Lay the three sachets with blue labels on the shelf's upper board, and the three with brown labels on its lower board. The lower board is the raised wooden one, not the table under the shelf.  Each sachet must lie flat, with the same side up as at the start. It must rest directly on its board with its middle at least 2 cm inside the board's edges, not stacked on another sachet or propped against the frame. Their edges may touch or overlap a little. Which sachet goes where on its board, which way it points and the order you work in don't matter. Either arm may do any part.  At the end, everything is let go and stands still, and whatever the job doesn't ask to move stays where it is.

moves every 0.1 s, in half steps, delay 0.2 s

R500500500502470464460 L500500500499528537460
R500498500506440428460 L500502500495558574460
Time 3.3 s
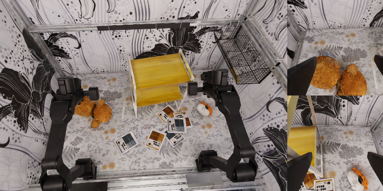C559 R577677371496563578600499507086 L425676362496564577600499507087

R500498500507424408460 L498498501496574593460
R500498500508426409464 L498496501497572592465
R500496500508426409486 L498498501497570592486
R500500500508426409494 L500498500496572593494
R500496500508426409506 L500498500495572591506
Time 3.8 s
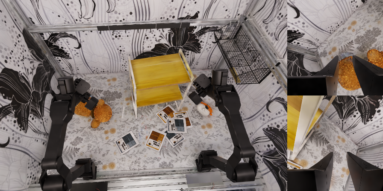C559 R580677371493563577557439555008 L424674363496564577564560453008

R500498500508426409500 L500498500495572591500
R500498500504456446500 L498500501499542554500
R500498500500486483500 L498496501501514519500
R501496502
hold
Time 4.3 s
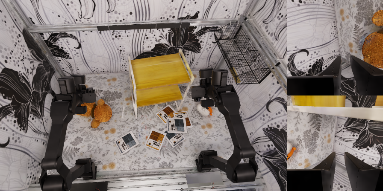C559 R581676372492565576487424563014 L425673364496564577497576436014

hold
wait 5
L515504494497504499500
L550514478489514498500
L594528450477530499500
L622536416466542499500
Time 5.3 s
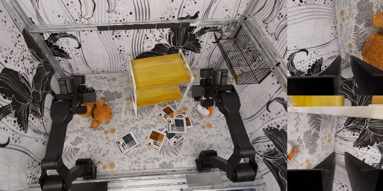C559 R581676372492565576488424564014 L429674363499566575496575434014

L629540387461550503500
L618538368458554507500
L592532359461552510500
L564524366466546514500
L534518391473536514500
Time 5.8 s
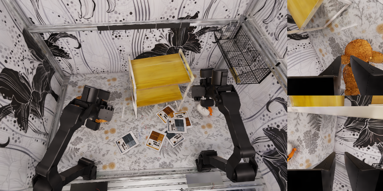C559 R581676372492565576488424564014 L456682339520585549466553422014

L516510431484522509500
L505504472493510505500
L501502494
hold
hold
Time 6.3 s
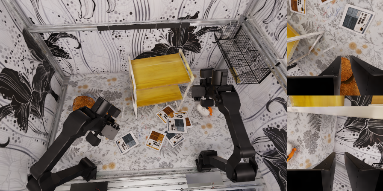C559 R581676372492565576488424564014 L464685321522593530446537425014

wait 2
R494502492499498498500
R481508476493490497500
R465520453484480494500
R454528430475472493500
R447532408470464492500
R448530393469460490500
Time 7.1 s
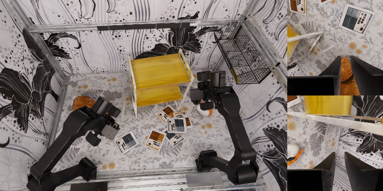C559 R576678366487570570480429568014 L464685321522593530446537425014

R456530382468458488500
R466526380468458488500
R477522385469460490500
R484518399475466493500
R493512422481474494500
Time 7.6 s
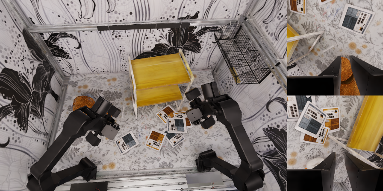C559 R565685338475588541450452572014 L464685321522593529446537425014

R497508453488484496500
R498502480494494499500
R499500496
hold
hold
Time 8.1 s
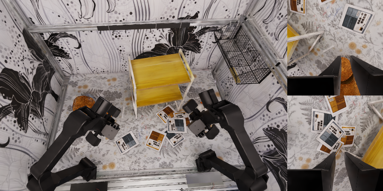C559 R563688325473593526437462568014 L464685321522593529446537425014

hold
hold
R497504499
R491512504504496502500
R482526510504494502500
R473538514505492504500
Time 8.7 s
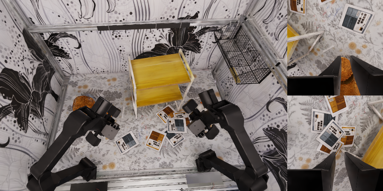C559 R563688325472592526437462568014 L464685321522593529446537425014

R462550512507490507500
R455562509510488508500
R451568507511486509500
R448576499510484510500
R447580493508484512500
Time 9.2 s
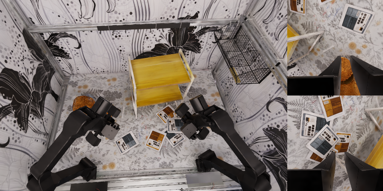C559 R552701328464589530433454558014 L464685321522593529446537425014

R448584485509482513500
R451584478509482513500
R457582469509482513500
R463578464507484514500
R471574462506486513500
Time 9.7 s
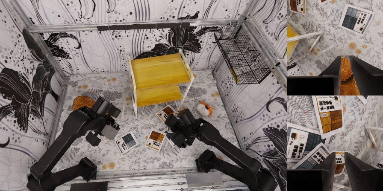C559 R541720325452582530431443545014 L464685321522593529446537425014

R479564463505486511500
R485554464502488511500
R491546470501490509500
R493534476503492508500
R498518487501496504500
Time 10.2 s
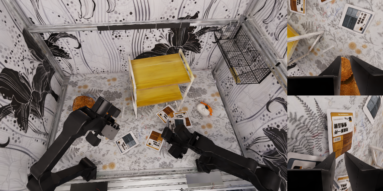C559 R534737315440575527432434533014 L464685321522593529446537425014

R501508494
hold
hold
hold
hold
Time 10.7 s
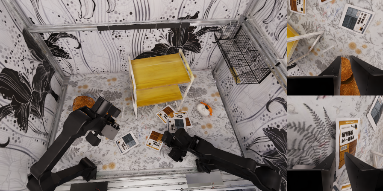C559 R534740314438574526433433532014 L464685321522593529446537425014

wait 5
R498508501502500499508
R496514501503498501508
R496516501501498502505
R497516502
R497514499
R499510498
R498506501
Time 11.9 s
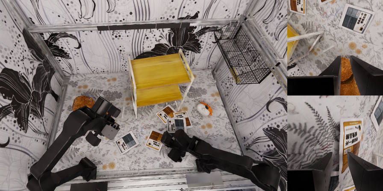C559 R533743314437573526433432530023 L464685321522593529446537425014

R497504502
R494502502
R493502505
R491502504
R492500506
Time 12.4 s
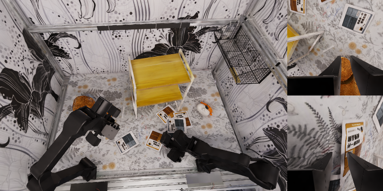C559 R532744314437573526433432530023 L464685321522593529446537425014

R491498504
R492500506
R491500504
R492500503
R492500503
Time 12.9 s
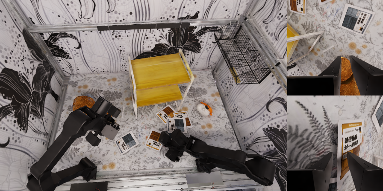C559 R530745315437573526433432530023 L464685321522593529446537425014

R492500503
R491498504
R490498507
R493500505
hold
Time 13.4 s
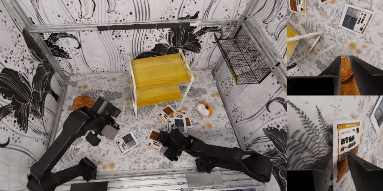C559 R528745316437573526433432530023 L464685321522593529446537425014

hold
hold
hold
R500500500500500500478
R500500500500500500478
R500500500500500500489
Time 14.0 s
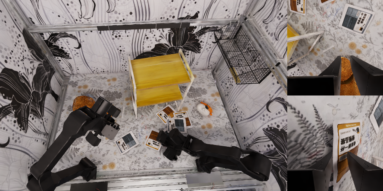C559 R527745316437573526433432530012 L464685321522593529446537425014

R502502499499500498490
R500500500500500500491
R500500500500500500491
R502498499
R500496500
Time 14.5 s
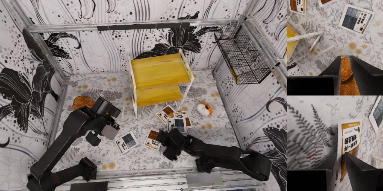C559 R527744316437573526434432530009 L464685321522593529446537425014

R500488500
R498482501
R498476501503500505492
R498470501505500511492
R500470500505500511493
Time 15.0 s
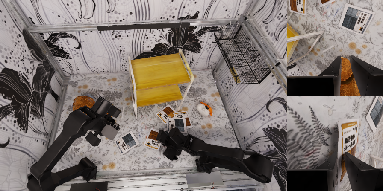C559 R527742316437573526434432530008 L464685321522593529446537425014

R501472502505502511494
R498470501504502512495
R497468502505500514495
R498466501506500513495
R498468501506500513495
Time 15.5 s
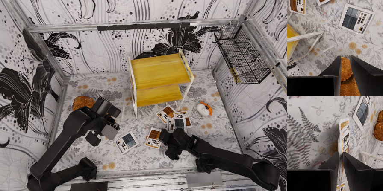C559 R527734316430565530441424528005 L464685321522593529446537425014

R497482499503500508495
R500494500
hold
hold
hold
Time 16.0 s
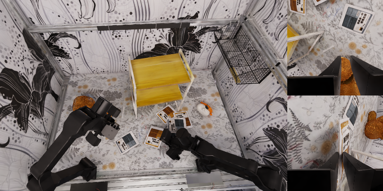C559 R527731316427561531445420526005 L464685321522593529446537425014

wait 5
R501490509502502499495
R508468526503512501495
R521440549504522502495
R538418562504532502495
R556404564506538501495
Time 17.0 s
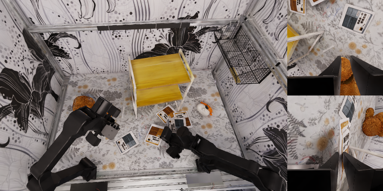C559 R529724321429559538448419528005 L464685321522593529446537425014

R566402554507538503496
R572408541507536503496
R562428523506528501496
R541454510503518501496
R518482505502508499496
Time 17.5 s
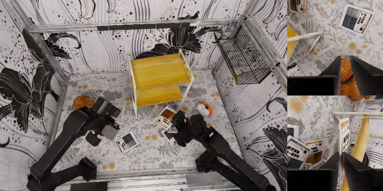C559 R543703333441556559459417538005 L464685321522593529446537425014

R504496499
R500500500
hold
hold
hold
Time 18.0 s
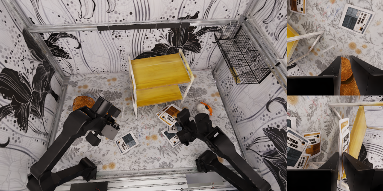C559 R547699334445555563461417539005 L464685321522593529446537425014

hold
R495502503
R486494519501500502496
R468488539503500505496
R454488556506500508496
R443490566507502510496
R436494573507502510496
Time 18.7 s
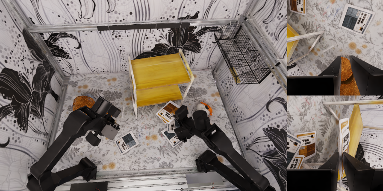C559 R541698341443552564463415537005 L464685321522593529446537425014

R433500575507502510496
R435508574507502510496
R438512565507502510496
R446518552506502508496
R460516537505502507496
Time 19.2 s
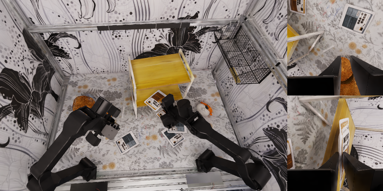C559 R525699359441544567471410533005 L464685321522593529446537425014

R477510523
R490502510
R498500504
hold
hold
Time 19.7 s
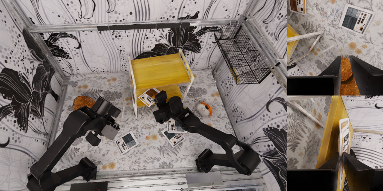C559 R520702364440541568473409532005 L464685321522593529446537425014

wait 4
R490500507498502501496
R469498522493510500496
R443500537487516499496
R429502544486522500496
R428508537487520499496
R449508521492514498496
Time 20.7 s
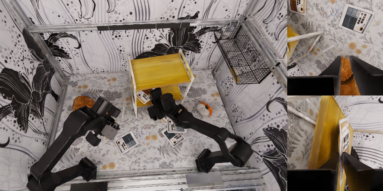C559 R510702370447546571477412540005 L464685321522593529446537425014

R480506509496506498496
R497504502
R500504500
R502504499
R501504497
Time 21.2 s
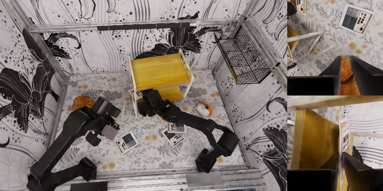C559 R504703373452549573479413544005 L464685321522593529446537425014

R502504499
hold
R498500504500500500521
R494500509498500501521
R500498500498500501518
R505496489
R510500486
R508500487
R508500490
